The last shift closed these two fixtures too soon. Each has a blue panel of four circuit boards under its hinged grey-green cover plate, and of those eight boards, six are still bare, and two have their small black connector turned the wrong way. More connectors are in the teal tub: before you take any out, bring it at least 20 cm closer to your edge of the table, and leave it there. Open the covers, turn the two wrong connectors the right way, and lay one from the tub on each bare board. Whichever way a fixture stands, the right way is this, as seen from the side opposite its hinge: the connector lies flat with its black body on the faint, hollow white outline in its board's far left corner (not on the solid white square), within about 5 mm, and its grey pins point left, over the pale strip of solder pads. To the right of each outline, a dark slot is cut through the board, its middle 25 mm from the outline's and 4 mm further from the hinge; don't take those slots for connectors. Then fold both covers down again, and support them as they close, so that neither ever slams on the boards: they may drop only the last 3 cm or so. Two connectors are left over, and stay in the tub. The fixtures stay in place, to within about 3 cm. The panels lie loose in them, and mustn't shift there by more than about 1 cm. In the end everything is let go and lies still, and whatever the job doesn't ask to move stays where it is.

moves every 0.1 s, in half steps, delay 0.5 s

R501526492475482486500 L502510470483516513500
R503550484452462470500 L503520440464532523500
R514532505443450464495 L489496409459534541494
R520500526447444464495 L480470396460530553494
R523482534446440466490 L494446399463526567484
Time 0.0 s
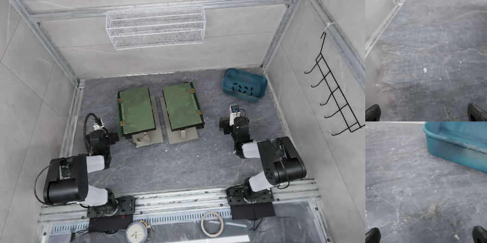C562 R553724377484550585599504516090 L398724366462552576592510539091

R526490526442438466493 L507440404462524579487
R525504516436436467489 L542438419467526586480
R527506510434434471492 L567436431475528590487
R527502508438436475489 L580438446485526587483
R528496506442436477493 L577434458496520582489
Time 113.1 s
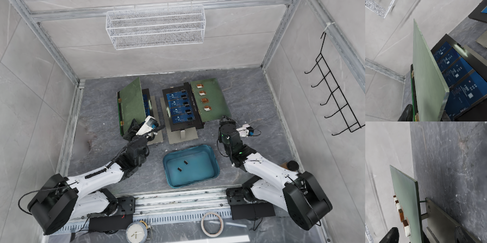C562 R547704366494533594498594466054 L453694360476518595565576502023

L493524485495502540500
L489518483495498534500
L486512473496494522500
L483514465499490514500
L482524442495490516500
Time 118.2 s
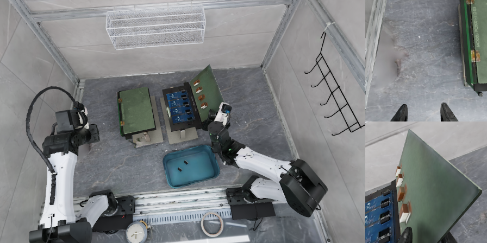C562 R525689367487524596597524507028 L406683344482584550596505526034

R430506493514488401500
R438514495515490407500
R448514498517492413500
R456516501516492419500
R462516501516494425500
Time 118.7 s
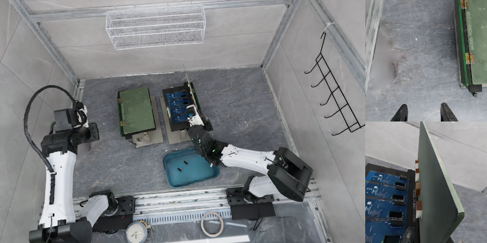C562 R507692363486528595588459525023 L407681346485584552597502525034

R468516502515494433500
R472516500515494441500
R476510498514494451500
R480506496513496459500
R486498495510498469500
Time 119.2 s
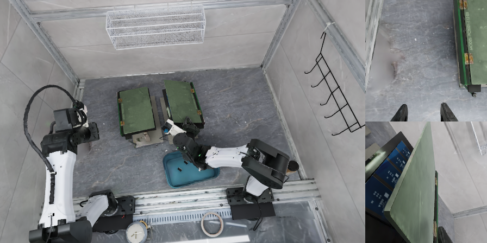C562 R499706360491533594543416534021 L407681346485584552597502525034

R490494493510500475500
R501496486507504483500
R508502479505508488500
R513510459501508488500
R518516443499508484500
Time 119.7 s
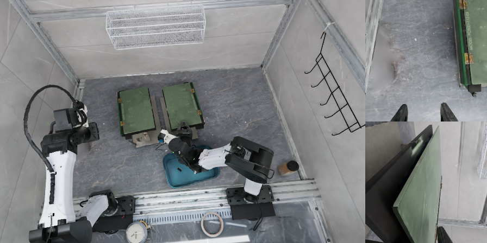C562 R498713359497532595507406532021 L407681346485584552597502525034

R521494435499506484512
R519460435501504488512
R515410457502506498514
R512380475504508504508
R505378490505510510509
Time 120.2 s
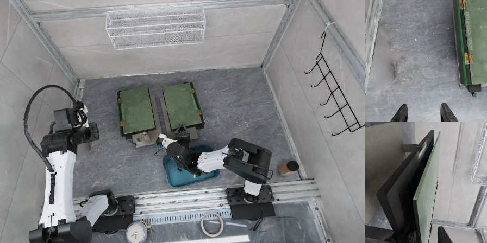C562 R497714353498531595497405531021 L407681346485584552597502525034

R502392494505508510505
R504440494504506502500
R506474496502506498500
R506488498502506498500
R504486498504506500500
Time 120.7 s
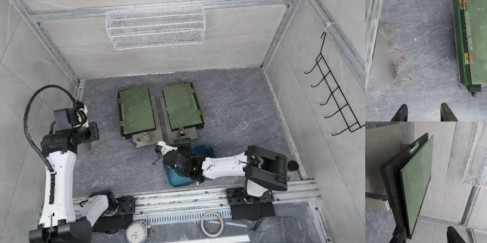C562 R497699345496530595498405530042 L407681346485584552597502525034

R504484498504506502500
R502484498504506502500
R502484500504506502500
R500486500502504504500
R502494500
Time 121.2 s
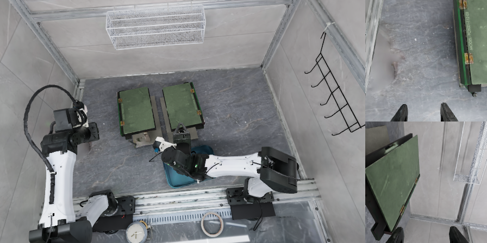C562 R497693344496530595498405530045 L407681346485584552597502525034

hold
hold
hold
hold
hold
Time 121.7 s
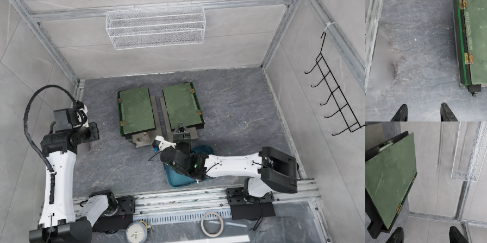C562 R497691344498529596500404529045 L407681346485584552597502525034

hold
hold
hold
hold
hold
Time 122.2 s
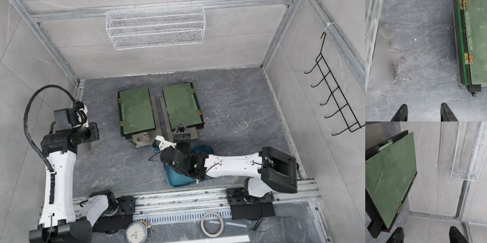C562 R498691344499529596500404529045 L407681346485584552597502525034

hold
hold
hold
hold
hold
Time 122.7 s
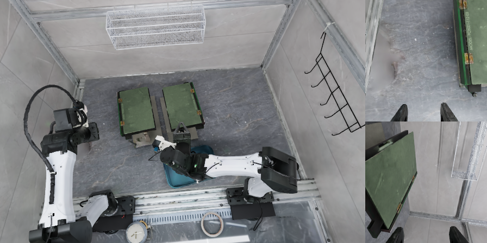C562 R498691344499529596500404529045 L407681346485584552597502525034

done
